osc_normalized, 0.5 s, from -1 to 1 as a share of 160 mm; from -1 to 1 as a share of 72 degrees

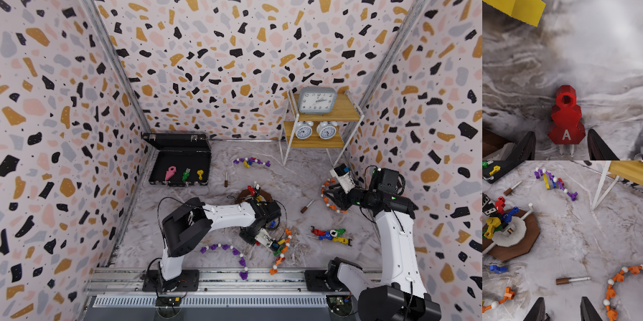R 258 -283 238, 61 45 -65, 59 -81 0, 29. L 160 -3 25, 2 -2 -100, -80 60 -3, 47. Camera -129 62 879, 64 -2 -77, 0 -100 2

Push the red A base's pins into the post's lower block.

[0.000, 0.000, 0.000, 0.000, 0.000, 0.000, 0.36, -0.003, -0.002, -0.005, 0.000, 0.000, 0.000, -0.02]
